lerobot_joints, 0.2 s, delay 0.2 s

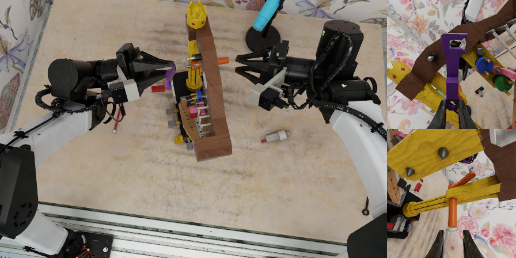R joints 10 113 90 -12 -68 -97, 448 -61 246, 14 97 -22, 45 13 89, 23. L joints -7 110 61 76 72 22, 403 86 276, 14 -98 13, -65 -19 -74, 15. Camera 159 1 764, 25 4 -97, 13 -99 -1
{"right_j1.pos": 10.4, "right_j2.pos": 112.7, "right_j3.pos": 90.3, "right_j4.pos": -12.2, "right_j5.pos": -67.6, "right_j6.pos": -97.3, "right_grip.pos": 25, "left_j1.pos": -7.4, "left_j2.pos": 110.5, "left_j3.pos": 61.1, "left_j4.pos": 76.4, "left_j5.pos": 72.3, "left_j6.pos": 22.1, "left_grip.pos": 17}

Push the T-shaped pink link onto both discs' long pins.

{"right_j1.pos": 10.4, "right_j2.pos": 112.7, "right_j3.pos": 90.3, "right_j4.pos": -12.2, "right_j5.pos": -67.6, "right_j6.pos": -97.3, "right_grip.pos": 25, "left_j1.pos": -10.0, "left_j2.pos": 111.5, "left_j3.pos": 64.1, "left_j4.pos": 73.2, "left_j5.pos": 70.4, "left_j6.pos": 25.9, "left_grip.pos": 0}
